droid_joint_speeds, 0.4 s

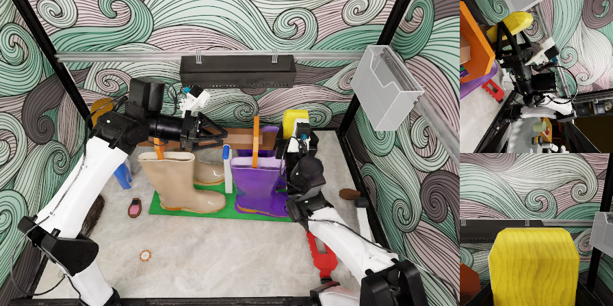R joints 19 72 45 40 23 -6, 402 -229 368, 97 -7 22, -7 -100 1, 66. L joints -30 101 122 -51 61 -40, 293 -27 441, -5 -97 -24, -41 -20 89, 57. Camera -127 -56 888, 64 1 -77, 0 -100 -1

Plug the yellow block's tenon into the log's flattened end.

[-0.01, 0.02, -0.09, 0.11, -0.01, 0.00, 0.73, 0.00, 0.00, 0.00, 0.00, 0.00, 0.00, 0.38]
